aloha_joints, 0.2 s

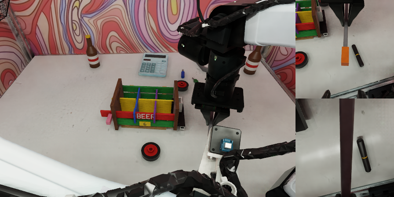R joints 36 80 68 -79 2 53, 182 -178 133, -1 -4 -100, -30 -95 4, 8. L joints -108 118 105 -74 -59 -90, 15 -124 186, 81 -28 -51, -30 -95 4, 29. Camera -127 -34 495, 74 2 -68, 0 -100 -3
[-1.887, 2.067, 1.834, -1.289, -1.037, -1.567, 0.30, 0.633, 1.402, 1.179, -1.372, 0.028, 0.929, 0.09]

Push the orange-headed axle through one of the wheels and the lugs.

[-1.887, 2.067, 1.834, -1.289, -1.037, -1.567, 0.31, 0.637, 1.394, 1.189, -1.377, 0.023, 0.931, 0.00]
